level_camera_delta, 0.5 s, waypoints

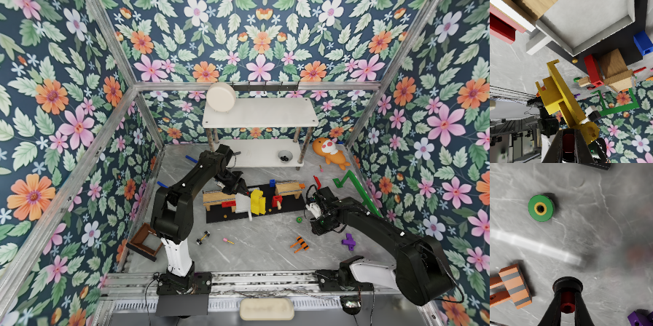R 314 848 319, -6 99 8, 94 3 35, 14. L 5 738 435, 66 74 -14, 42 -21 88, 13. Camera 908, 0 78 63, 100 0 0

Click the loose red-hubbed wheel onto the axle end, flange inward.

R445460515533475523486 L500500500500500500487
